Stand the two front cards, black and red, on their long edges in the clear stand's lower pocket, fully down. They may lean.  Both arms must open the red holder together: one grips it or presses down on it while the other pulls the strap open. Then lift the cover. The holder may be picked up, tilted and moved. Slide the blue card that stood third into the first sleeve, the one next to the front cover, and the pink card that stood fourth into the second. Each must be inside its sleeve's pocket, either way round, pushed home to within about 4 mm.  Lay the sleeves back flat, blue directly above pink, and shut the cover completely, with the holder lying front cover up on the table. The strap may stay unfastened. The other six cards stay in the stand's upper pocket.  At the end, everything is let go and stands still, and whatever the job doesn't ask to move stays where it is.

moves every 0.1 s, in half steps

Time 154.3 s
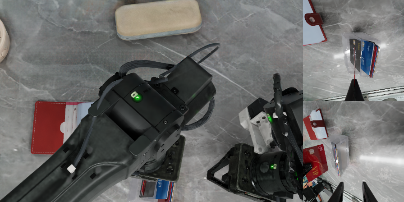C570 R527665278444582508581557485031 L501660282503600499598497481000

L499526510501498510500
L499528510501498510500
L500530508501498510500
L500530508502498508500
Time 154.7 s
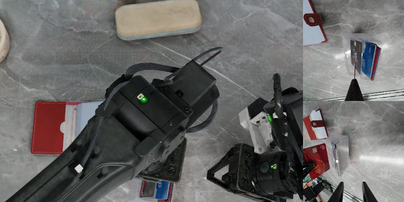C570 R527665278444582508581557485031 L501662283500600500598499481000

L500526508500498508500
L498524508500498508500
L496522506500498508500
L498518506500498506500
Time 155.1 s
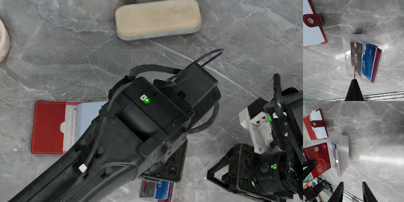C570 R527665278444582508581557485031 L501663283499600500598500481000

L498518506
L498518506
L498516506
L498510504
